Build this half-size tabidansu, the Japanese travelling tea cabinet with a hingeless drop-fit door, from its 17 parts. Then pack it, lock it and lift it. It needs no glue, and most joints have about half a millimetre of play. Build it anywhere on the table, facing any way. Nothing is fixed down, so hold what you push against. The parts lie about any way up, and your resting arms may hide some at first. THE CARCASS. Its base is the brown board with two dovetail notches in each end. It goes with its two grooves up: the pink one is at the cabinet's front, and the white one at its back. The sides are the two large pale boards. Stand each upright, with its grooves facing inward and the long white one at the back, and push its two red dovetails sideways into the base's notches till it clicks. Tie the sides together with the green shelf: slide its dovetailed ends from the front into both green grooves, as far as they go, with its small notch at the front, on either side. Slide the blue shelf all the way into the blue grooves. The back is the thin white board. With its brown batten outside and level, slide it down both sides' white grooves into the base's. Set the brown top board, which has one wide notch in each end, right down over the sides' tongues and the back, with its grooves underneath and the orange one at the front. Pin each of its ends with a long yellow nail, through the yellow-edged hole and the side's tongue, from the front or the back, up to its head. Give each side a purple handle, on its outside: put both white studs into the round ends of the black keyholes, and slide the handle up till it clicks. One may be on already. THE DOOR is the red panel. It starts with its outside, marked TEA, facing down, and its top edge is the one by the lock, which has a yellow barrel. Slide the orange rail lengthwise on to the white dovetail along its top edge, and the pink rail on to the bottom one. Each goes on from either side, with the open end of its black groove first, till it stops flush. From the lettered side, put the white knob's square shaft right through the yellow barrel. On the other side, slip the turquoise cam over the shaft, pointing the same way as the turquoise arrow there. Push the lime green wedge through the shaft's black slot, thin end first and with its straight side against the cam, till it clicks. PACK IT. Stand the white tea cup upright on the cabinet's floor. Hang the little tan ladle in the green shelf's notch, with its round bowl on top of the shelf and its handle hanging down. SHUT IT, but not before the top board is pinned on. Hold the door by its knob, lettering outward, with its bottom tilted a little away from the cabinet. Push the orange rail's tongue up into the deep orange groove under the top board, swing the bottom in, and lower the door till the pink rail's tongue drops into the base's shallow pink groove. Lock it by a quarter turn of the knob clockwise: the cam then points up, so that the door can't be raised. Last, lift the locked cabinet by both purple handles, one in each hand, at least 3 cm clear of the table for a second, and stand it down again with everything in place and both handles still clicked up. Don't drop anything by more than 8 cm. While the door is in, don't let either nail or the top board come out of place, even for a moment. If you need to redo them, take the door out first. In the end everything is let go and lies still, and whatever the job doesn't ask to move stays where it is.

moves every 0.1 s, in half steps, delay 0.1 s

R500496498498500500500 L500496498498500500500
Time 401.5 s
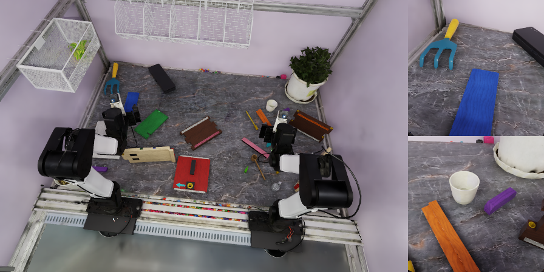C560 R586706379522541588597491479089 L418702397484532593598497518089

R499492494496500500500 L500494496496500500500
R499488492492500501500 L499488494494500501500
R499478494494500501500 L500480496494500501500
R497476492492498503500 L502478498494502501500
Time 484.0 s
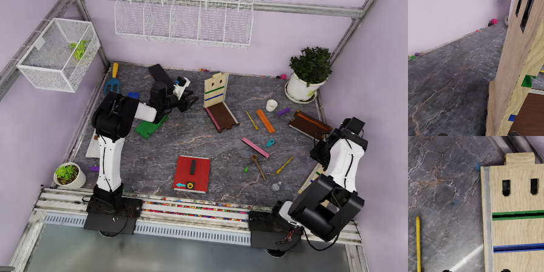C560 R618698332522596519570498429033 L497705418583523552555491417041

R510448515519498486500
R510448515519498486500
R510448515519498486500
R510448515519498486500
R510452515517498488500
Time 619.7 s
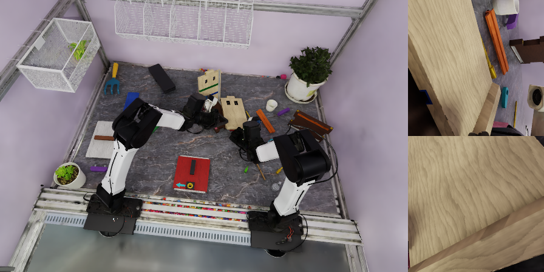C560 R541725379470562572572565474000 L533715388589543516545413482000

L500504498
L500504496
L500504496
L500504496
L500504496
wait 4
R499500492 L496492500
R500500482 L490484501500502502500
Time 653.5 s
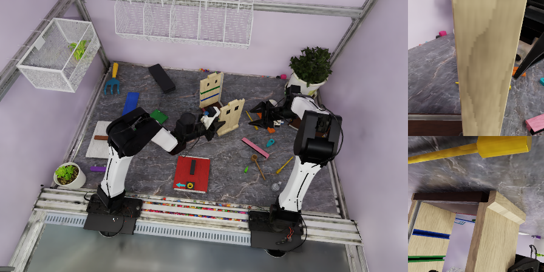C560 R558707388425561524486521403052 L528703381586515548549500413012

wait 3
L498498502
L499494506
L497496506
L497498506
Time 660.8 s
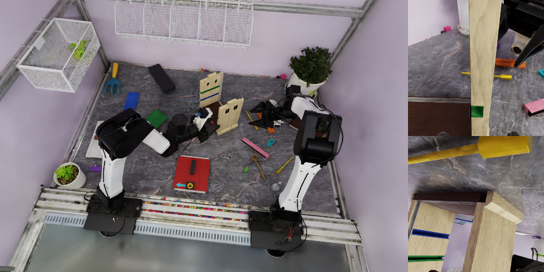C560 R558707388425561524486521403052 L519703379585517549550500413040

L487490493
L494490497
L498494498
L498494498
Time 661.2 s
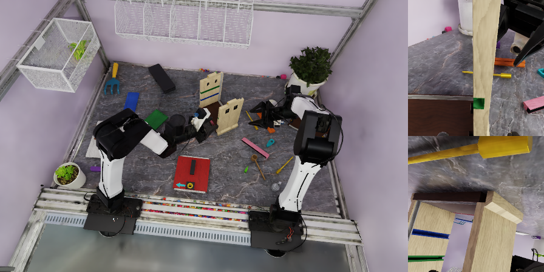C560 R558707388425561524486521403052 L518702378585517549550500413040

L498494498
L498494498
L498496498
hold
hold
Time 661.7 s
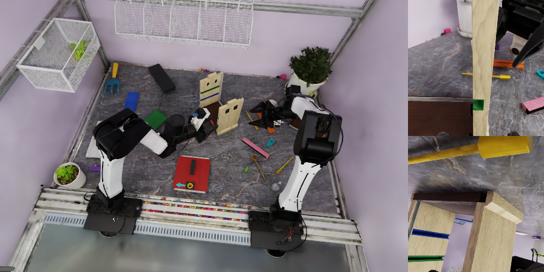C560 R558707388425561524486521403052 L518701378586516549549500413040

hold
hold
hold
hold
R502506486509498489460 L480510486497498506460
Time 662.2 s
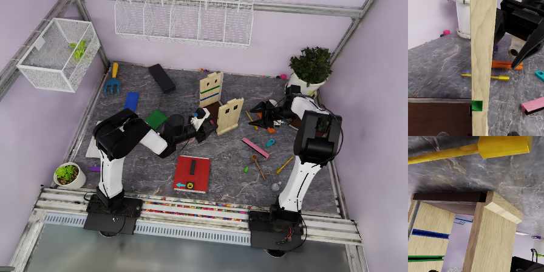C560 R558707388425561524486521403052 L518701378586515548549500413040

R507514471518496480460 L461516472493496511460
R507514469525494473466 L441524460488492517482
R504496485535492468487 L435530459482490522500
R504488502541492467500 L431542461479488527500
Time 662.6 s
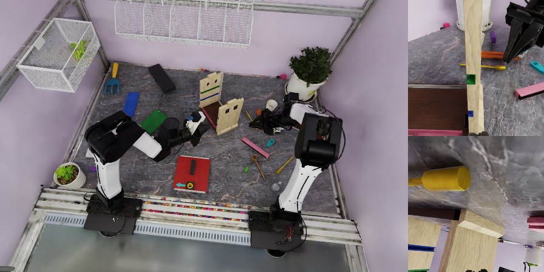C560 R558713381429566524489522403001 L511702372585519548549499413000

R494494497542490465500 L426556464476486533500
R487500489542490463500 L421566463470486540500
R485498494537490468500 L430564470472486539500
R484494504543492467500 L431566476469486544500
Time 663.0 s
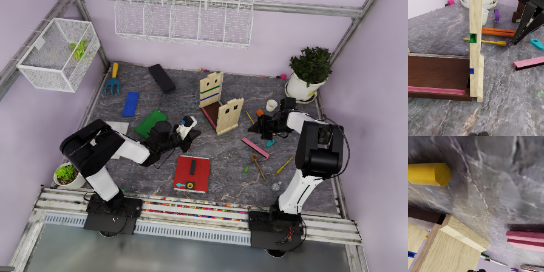C560 R556716375438573529498536407000 L501704366580532550553498416000

R487496512546496465500 L429574480463484548500
R483498508547496467500 L434576489458480553500
R481492512545498469500 L444570500456480553500
R485486526543500475500 L462556520458480553500
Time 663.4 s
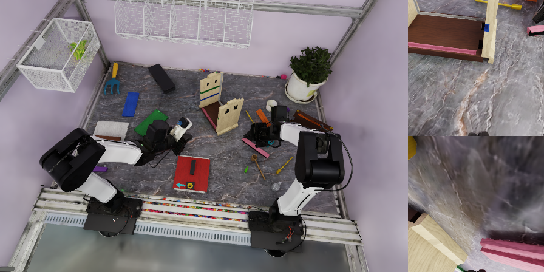C560 R552720371447577536510548413000 L493709364569552549560497420000

R485482530542500477500 L471552531457478551500
R488480534538502482500 L489556546457478551500
R488476534536502484500 L498564551457480551500
R492472533533504488500 L496560539463482544500
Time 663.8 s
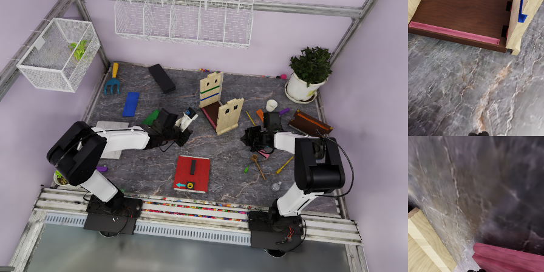C560 R549723370454577544518556419000 L493711373555570545566497425000

R492470533531504488500 L502550536468484538500
R491472531531504490500 L510546537472486535500
R487472530531502490500 L524542550474488533500
R487470528531502490500 L532538551475490529500
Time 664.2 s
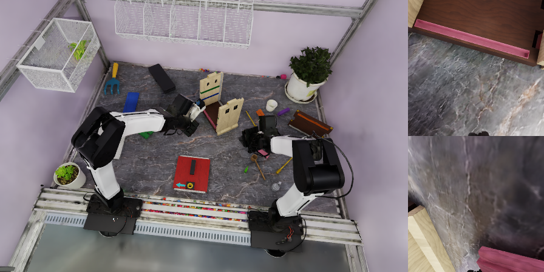C560 R548724371458576550522562425000 L498714383542582540571499429000

R485468528531502490500 L532536549477492527500
R487468528529504493500 L524534534481494524500
R487466530531504492500 L519536522482494520500
R486466534534504494500 L513536513482496520500
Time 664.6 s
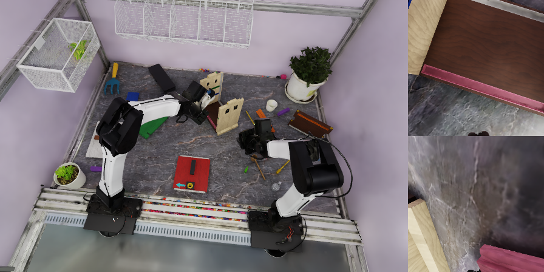C560 R546725371462574555526566429000 L506714395536586537572499431000

R484466536536504494500 L518538514482496518500
R482466538536504494500 L518536514484496518500
R482470540535504492500 L522536516486496516500
R482476540533504492500 L522536514488496515500
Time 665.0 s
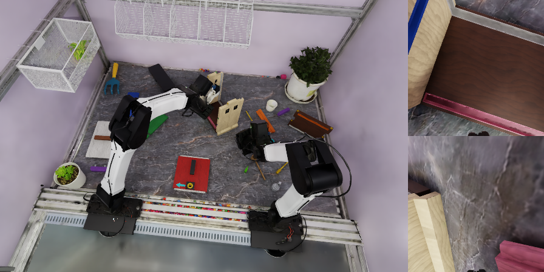C560 R543724372464570562530572437000 L511714401534587535573499432000

R488480534528504495500 L517534506489498513500
R488486534524504495500 L512544497491498513500
R485488532520504498500 L507550491491498511500
R481492530518502498500 L508552495493498511500
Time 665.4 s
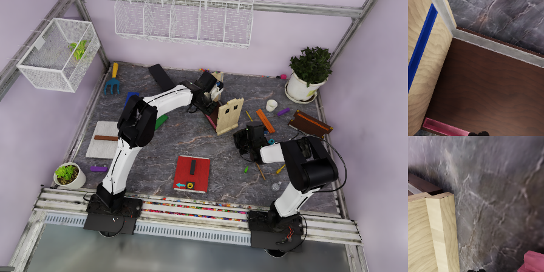C560 R541724375466566567532575442000 L514715405533588535573499432000

R485486526516502498500 L507546493493498509500
R487480530514502500500 L505536493495498509500
R487484530512502501500 L505528493495498509500
R483486532510500501500 L505524493497498506500
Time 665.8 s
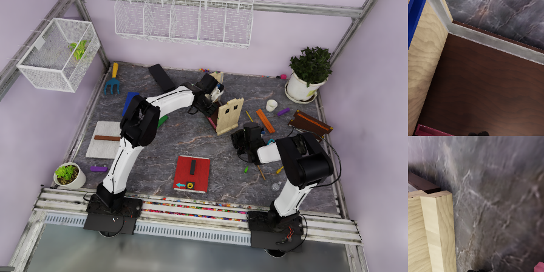C560 R540726376467565568533576444000 L514718405532589533573499432000

R481490530508500501500 L505526491495498509500
R481492528 L503528490495498509500
R486492522 L501526490495498509500
R490492517 L495520491495498507500
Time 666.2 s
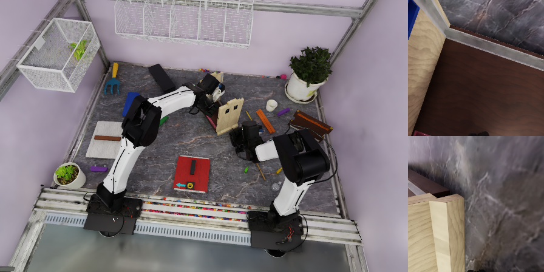C560 R538726379466564569533577445000 L516720405531589533573500432000

R493492513 L493508495
R493494513 L494500501
R493492513
R493492513
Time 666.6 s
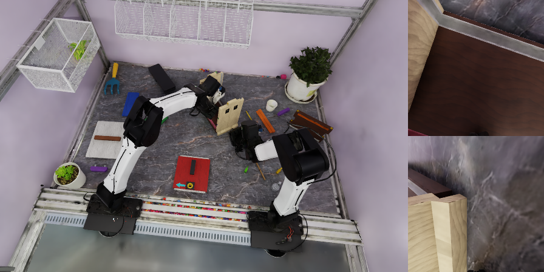C560 R537726379466564569533577446000 L515722404529590532574501432000

R495494511
R499494508
R501494506
R500494504
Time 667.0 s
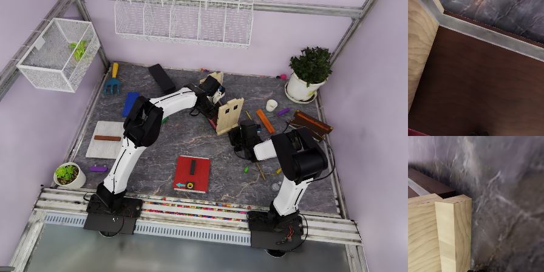C560 R537726380467563570533577446000 L515722404529590532574501432000

R500494504
R498494504
R498494504
R498494502
R498494502
R498494502
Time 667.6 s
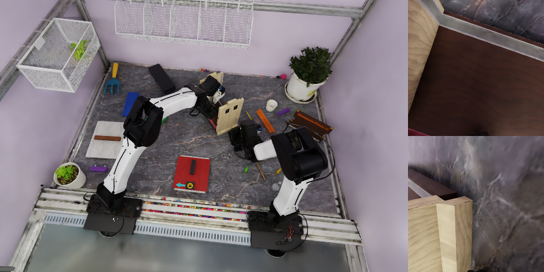C560 R537726380467563570533578446000 L515722404529590532574501432000

R498496502
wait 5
L500506500
L500510500
L500516502
L500522502500500502500
L498524500
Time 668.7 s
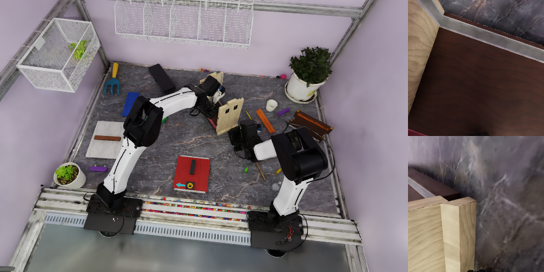C560 R537725380467562571533578447000 L515721404529590532574501432000

L498524498
L498520498
L498516498
L498516498
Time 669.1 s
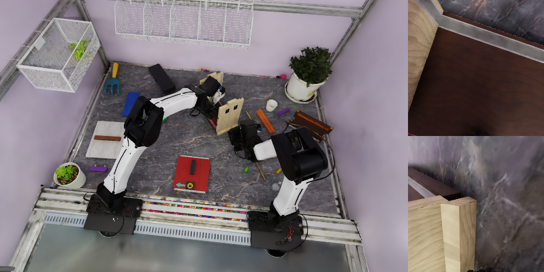C560 R537725380467562571533578447000 L515722405529590532574501432000

L496516498
L496514498
L496510498
L498508498
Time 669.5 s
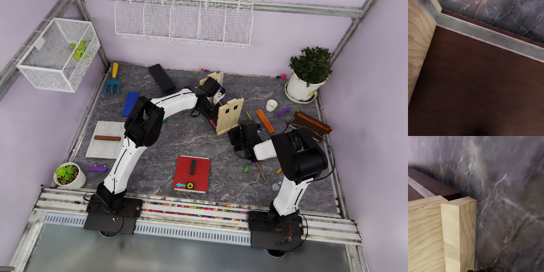C560 R537725380467562571533578447000 L516723405529590532574501432000

L498506498
L496506496
L496506496
L496506496
L491520489495500507500
L484532484491500509500
L479540478487500512500
L479540478487500512500
L477546474485500514500
L475552471484500516500
L472556469482500516500
L470560467482500518500
L468566463480500518500
L465570462478500521500
L463572460476500521500
L463572460476500521500
L463572460478500521500
L465572460478500521500
L465572460478500521500
L463572460478500521500
L463572460478500521500
L463572460476500521500
L463572460478500521500
R498498504498498500500 L465572460478500521500
R495498509 L465572460478500521500
R493500513 L463572460478500521500
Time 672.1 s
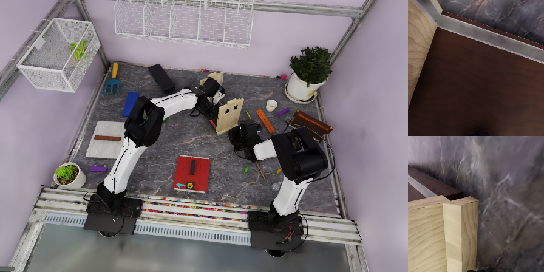C560 R536725381466562571533578447000 L516723405529590533574501432000

R495506511 L463572460478500521500
R495512509 L463572460476500521500
R495516509 L463572460476500521500
R495516509 L463572460478500521500
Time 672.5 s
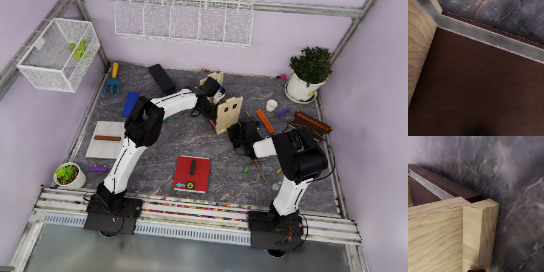C560 R535723383466561571532579448000 L516723405529590533574501432000

R496516504 L465572460478500521500
R500518500 L465572460478500521500
R500518500 L463572458476500521500
R500518500 L463572460476500521500
R500518500 L463572460476500521500
R500500500500500500500 L465572460478500521500
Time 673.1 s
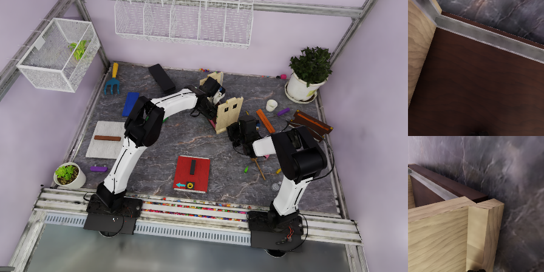C560 R535723384465561571532579448000 L516723405529590533574501432000

L467572459478500521500
L465572460478500521500
L463572460476500521500
R498496502502500502500 L463572458476500521500
R497488508506500501500 L467570455476502521500
R495484511508500503500 L469568455476502519500
R496480515510500503500 L469568455476502519500
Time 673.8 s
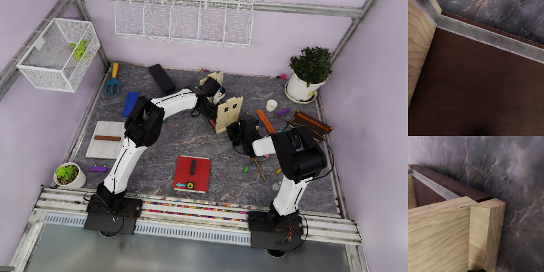C560 R534722385465561572532579448000 L516723405529590533574501433000

R496480515510500503500 L467568455476502519500
R496478515510500503500 L469566455476502519500
R496476517510500503500 L469566455474502519500
R494474519513500505500 L469566455474502519500
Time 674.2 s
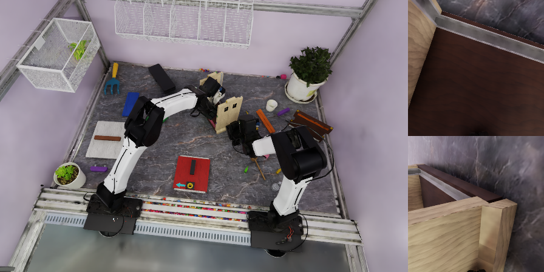C560 R534721385465559573532581450000 L516723405529590533574501433000

R494474519512500503500 L471566455476502517500
R496476517510500503500 L471566455476502517500
R496478515510500503500 L469566455476502517500
R496478515510500503500 L469566453476502519500
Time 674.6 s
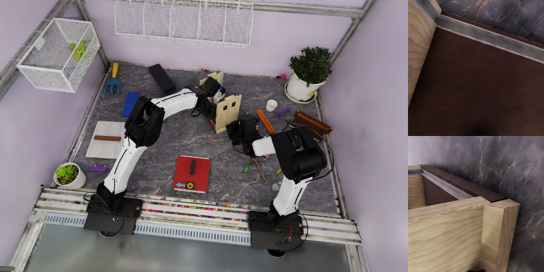C560 R534721386465558573531581451000 L516723405529590532574501432000

R496478515510500503500 L469566453476502519500
R496478515510500503500 L469566453476502519500
R497482512508500503500 L469566453476502517500
R497482512508500503500 L469566453476502517500
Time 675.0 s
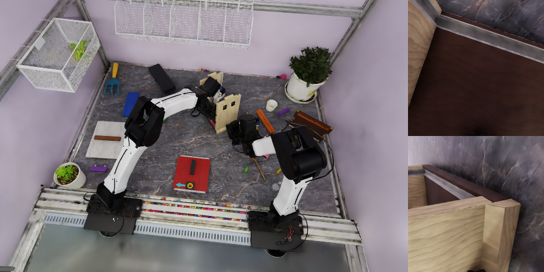C560 R534720386464558574531582451000 L516723405529590532574501432000

R497482512508500503500 L469566453476502517500
R497482512508500503500 L466568451474502519500
R497482512508500503500 L466568451474502519500
R497484510506500501500 L467568453474502519500
R497488510 L469564455476502517500
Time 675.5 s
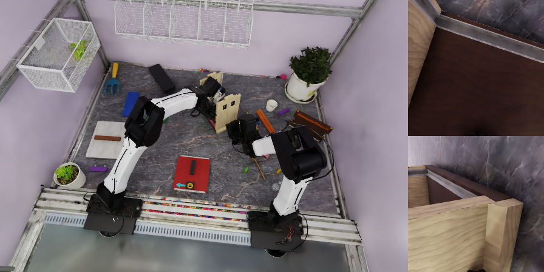C560 R534720386464557574531582452000 L516723405528590533574501433000

R497488508 L471564455476502517500
R499492506 L471564455476502517500
R500496502502500500500 L469564455476502517500
R502502498 L469564455476502517500
R504504496500500500500 L471564455476502517500
R504504496 L469564455476502517500
R503504494 L469564455476502517500
R501504494 L471564453476502517500
R503504494 L471564453476502517500
R503504494 L469564453476502517500
R504504496 L469564453476502517500
R503504494 L469564455476502517500
R503504494 L469564453476502517500
R503504494 L471564455476502517500
R503504494 L471564455476502517500
R503504494 L471564453476502517500
R503504494 L471564453476502517500
R503504494 L469564455476502517500
R503504494 L469564455476502517500
R503504494 L471564453476502517500
R503504494 L471564453476502517500
R503504494 L469564455476502517500
R503504494 L469564453476502517500
R503504494 L471564455476502517500
R505504491 L469564453476502517500
R505504491 L471564453476502517500
R505504491 L471564455476502517500
R503506492 L469564453476502517500
R505506491 L469564453476502517500
R505506491 L469564453476502517500
R503506492 L469564455476502517500
R505506491 L471564453476502517500
R505506491 L469564453476502517500
R505506491 L471564453476502517500
R505506489 L469564453476502517500
R505506491 L471564453476502517500
R505506491 L471564455476502517500
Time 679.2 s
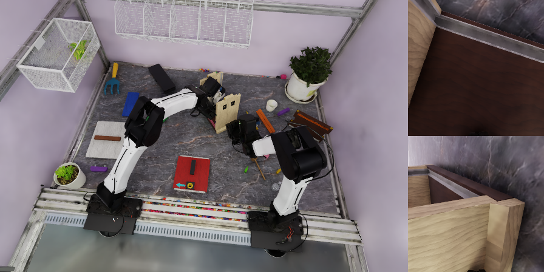C560 R534719386464556575531583453000 L516723405528590533574501433000

R505508489 L469564453476502517500
R505508489 L471564453476502517500
R505510491 L471564453476502517500
R505510491 L469564453476502517500
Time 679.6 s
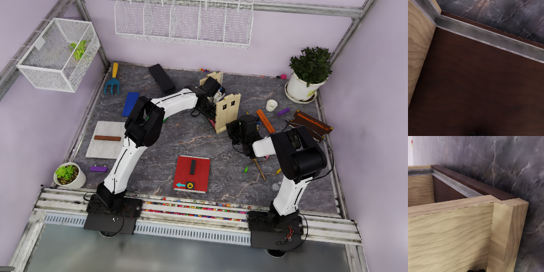C560 R534719386464554576530584455000 L516723405528590533574501433000

R505512489 L471564453476502517500
R503512490 L471564453476502517500
R503512490 L471564453476502517500
R503510490 L471564453476502517500
R505512491 L471564453476502517500
R505512491494500499500 L469564453476502517500
R503516490494500499500 L471564453476502517500
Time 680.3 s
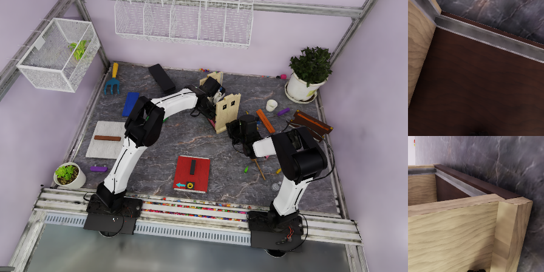C560 R534718386463554576530584455000 L516723405528590533574501433000

R501516490494500497500 L471564453476502517500
R503514492494500497500 L469564453476502517500
R504510496 L471564453476502517500
R504508498 L471564453476502517500
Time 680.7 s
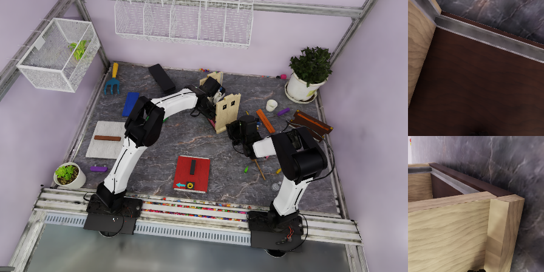C560 R534719386463555575530583454000 L516723405528590533574501433000

R502504500 L469564453476502517500
L471564453476502517500
L471564453476502517500
L469564455476502517500
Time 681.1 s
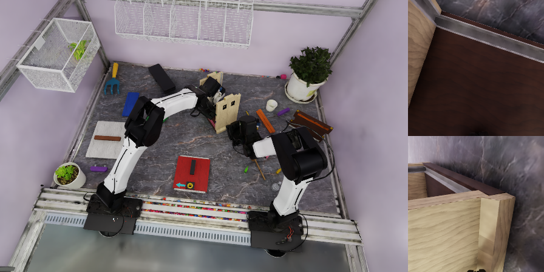C560 R534720385464557574531582452000 L516723405528590533574501433000

L478548466481502514500
L485532477487502510500
L493516489494502505500
L500500502500500502500
L498504498
L498504496
L500504496
L500504496
L500504496
L500504496
L500504496
L500504496
R503500492 L500504496
R508498485 L500504496
R508498485 L500504496
R510498479 L500504496
R511500477 L500504496
R513502474 L500504496
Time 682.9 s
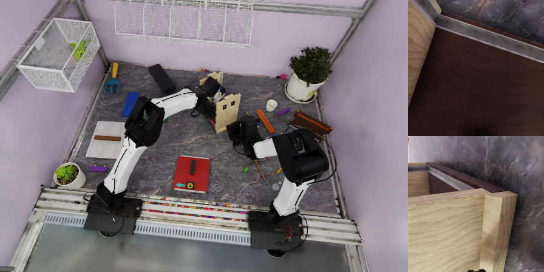C560 R534719384464556574531583453000 L516723405528590533574501433000

R513500476 L500504496
R511498477 L498504496
R511498477 L500504496
R510502479 L500504496
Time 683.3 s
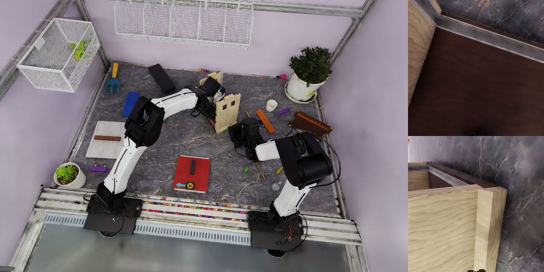C560 R536718382464556575531583453000 L516723405528590533574501433000

R508506485 L500504496
R505508487 L500504496
R503508488 L500504496
R503508488 L500504496
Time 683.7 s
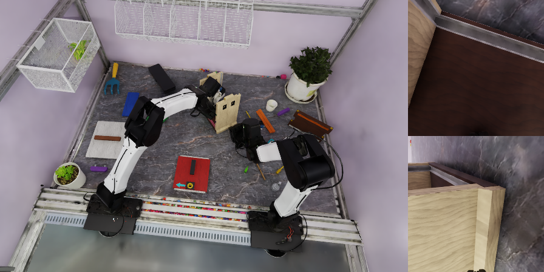C560 R536717381464555575531583454000 L516723405528590533574501433000

R503508488 L500504496
R503506490 L500504496
R499502494 L500504496
L500504496
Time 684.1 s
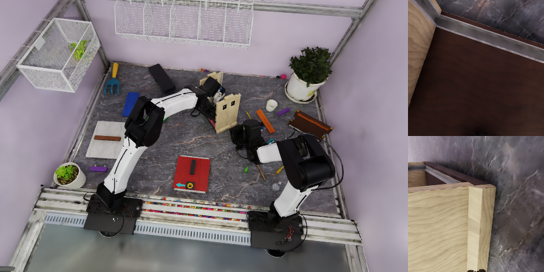C560 R537718380464556575531582453000 L516723405528590533574501433000

L500504496
L500504496
L500504496
L500498498
